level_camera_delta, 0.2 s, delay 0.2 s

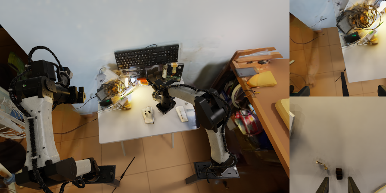R 108 831 444, 2 100 -3, 77 0 64, 28. L -330 547 370, 0 88 47, 100 -2 4, 94. Camera 848, -2 83 56, 100 2 0

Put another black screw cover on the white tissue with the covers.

R502494500502500501501 L500500500
